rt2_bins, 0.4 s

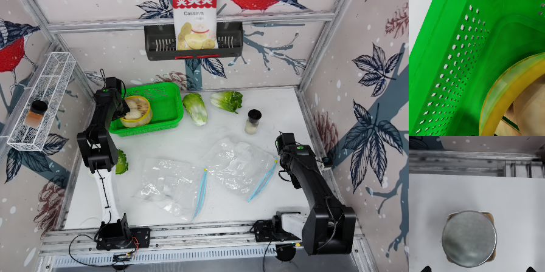R 181 -412 118, 2 -59 -80, -100 -3 0, 70. L 547 384 86, 32 26 -91, 52 -85 -6, 9. Camera -141 -18 969, 53 -1 -85, -4 -100 -2

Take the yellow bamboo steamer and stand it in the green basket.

0 130 114 104 127 128 130 60 128 128 124 128 128 128 255
